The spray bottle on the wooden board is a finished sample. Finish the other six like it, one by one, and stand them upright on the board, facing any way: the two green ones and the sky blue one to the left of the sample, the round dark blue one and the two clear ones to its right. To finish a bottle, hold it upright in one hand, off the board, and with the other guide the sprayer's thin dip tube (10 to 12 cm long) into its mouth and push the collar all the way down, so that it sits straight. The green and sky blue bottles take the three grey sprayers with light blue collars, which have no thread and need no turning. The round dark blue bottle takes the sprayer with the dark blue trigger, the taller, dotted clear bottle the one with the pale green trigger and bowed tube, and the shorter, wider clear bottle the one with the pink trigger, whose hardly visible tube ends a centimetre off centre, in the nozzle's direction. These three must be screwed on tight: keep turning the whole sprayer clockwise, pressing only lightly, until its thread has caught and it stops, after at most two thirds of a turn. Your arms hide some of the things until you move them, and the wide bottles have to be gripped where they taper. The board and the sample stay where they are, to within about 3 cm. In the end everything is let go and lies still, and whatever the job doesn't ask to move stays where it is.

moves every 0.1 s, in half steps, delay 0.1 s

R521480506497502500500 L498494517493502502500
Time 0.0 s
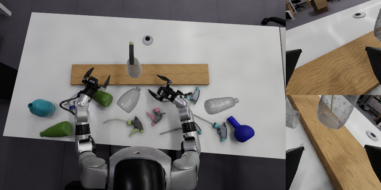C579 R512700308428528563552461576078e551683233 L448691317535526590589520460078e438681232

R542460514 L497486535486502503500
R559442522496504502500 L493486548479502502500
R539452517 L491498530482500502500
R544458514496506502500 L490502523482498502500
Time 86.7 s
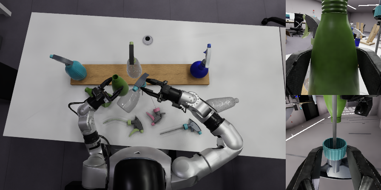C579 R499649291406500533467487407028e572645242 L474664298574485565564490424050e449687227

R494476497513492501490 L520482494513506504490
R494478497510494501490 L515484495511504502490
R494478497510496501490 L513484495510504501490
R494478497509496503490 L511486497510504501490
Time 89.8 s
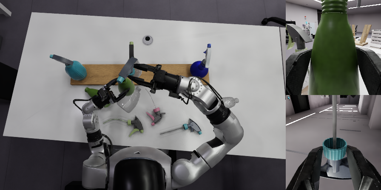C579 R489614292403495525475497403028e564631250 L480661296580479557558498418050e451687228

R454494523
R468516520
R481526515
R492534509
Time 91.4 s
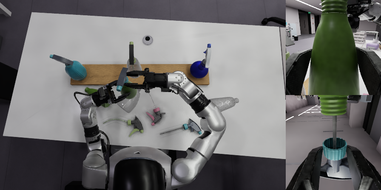C579 R484637292400495499501495400028e558643257 L482661293590478538538497408050e448685232

R500522494500494500490 L503496497
R500522494499494499490 L503496497501506501490
R498522496499494499490 L503496497
R498524496499494499490 L503496497501506501490
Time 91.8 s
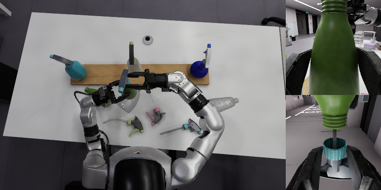C579 R485640292400494496504496400028e558645257 L483660292591478535536497407050e448685233

R498518496 L504498498
R498512496 L503498500
R497506497
R497506497
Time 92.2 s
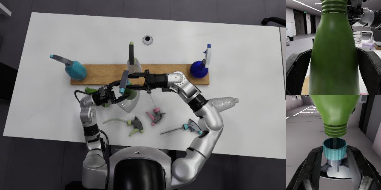C579 R485642291400494494506496400028e557646257 L483660292592478533534497406050e448685233

R497506497
R496506496
R497506497
R497504497
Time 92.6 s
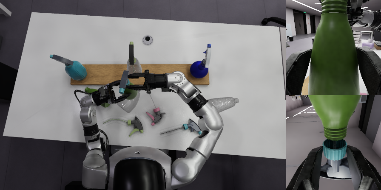C579 R485642291400495494506495400028e557646257 L483660292592478533533498406050e448685233

hold
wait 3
R503502506484500499490 L497498500
R503504511467500500490 L497498500499500501490
R502508513456500500490
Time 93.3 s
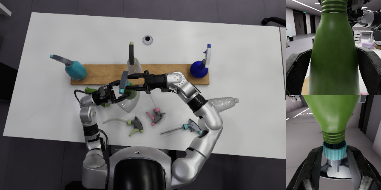C579 R484643291400495494507491401028e557646257 L483660292592478533533498406050e448685234

R502510510457500499490
R499510504473498500490
R499510501486500501490
R491506497
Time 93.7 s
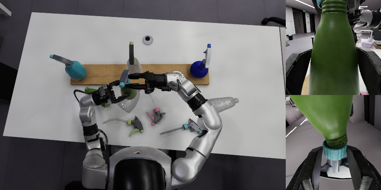C579 R484645293400494495507471405028e556646258 L483660292592479533533497406050e447684234

R486506495
R483506492
R483506489
R494508489 L504498498
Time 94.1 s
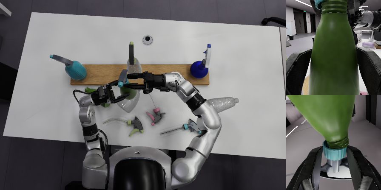C579 R483645293400494497505471404028e556647258 L482660292592479534534498406050e447684234

R505508488496496499490 L504498498
R515508487496494499490
R522510488496494499490
R522510491497496497490 L497498503
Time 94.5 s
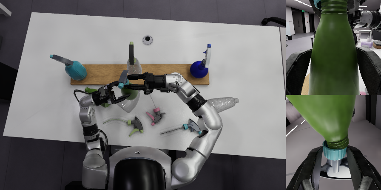C579 R484645292400493496506472404028e557647257 L484660291593479532532498405050e447684234

R518508492500498497490 L495500506
R507510493507498498490 L493500507
R494510492513498498490 L493500507
R491510492510498498490 L495502506e489498498
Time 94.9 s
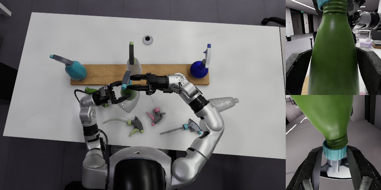C579 R486644292400492496506474404028e558647256 L484660291593479531532499405050e447684234

R491512492517496497490 L497502506e489498498
R490514490524496498490
R494518495527496498490 L503504497
R498520496524496501490 L504502496
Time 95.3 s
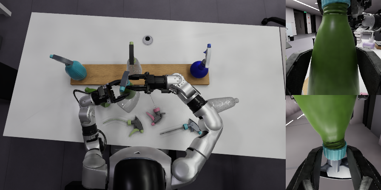C579 R485645292400493496505487401028e558648257 L483659292592478534534498406050e446684233

R498522496514496499490 L504502496
R498522496507496498490 L504502496
R498514496 L503500494
R499510499e499492501 L501500496
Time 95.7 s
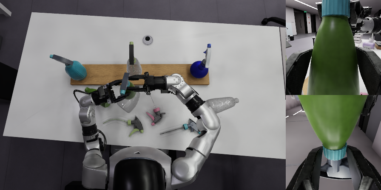C579 R484648291400493494506495400028e557650257 L483660292592479534534498406050e446684233

R499508499e500492503 L501500496
R499508499
R500508497
R500506497
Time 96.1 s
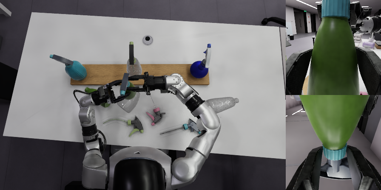C579 R484648291400493493507497400028e556649257 L483660292592479534534497406050e446684233

R499506499
R499506499
R499504499
R499504499
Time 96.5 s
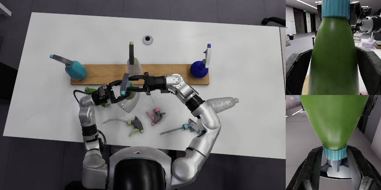C579 R484648291400493493507496400028e556649257 L483660292592479534534497406049e446684233

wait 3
R500502500499500499523
R500502500499500499523
R500500500500502500519
R502484504506502505500 L499512507493496502490
R504486504504502504500 L497512506493496502490
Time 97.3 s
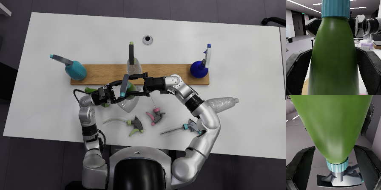C579 R484650290400496492508493401049e556649257 L483658291592477531532500405049e446684233

R504490504 L497510506496496502490
R503494503 L497508503
R520496502 L499504501
R538500503
